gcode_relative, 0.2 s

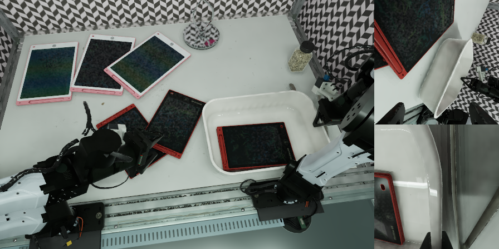R 177 -445 62, 1 21 -98, 0 -98 -21, 8. L 147 44 109, 44 -72 -53, 42 -36 83, 63. Camera -109 -5 704, 46 -6 -89, -13 -99 0

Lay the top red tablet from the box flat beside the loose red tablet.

T1 G91 G1 X-0.3 Y-0.3 Z-0.2 A-0.1 B-0.1 C-0.1 S0.0
T2 G91 G1 X0.3 Y0.0 Z-0.3 A0.0 B0.0 C0.0 S63.6
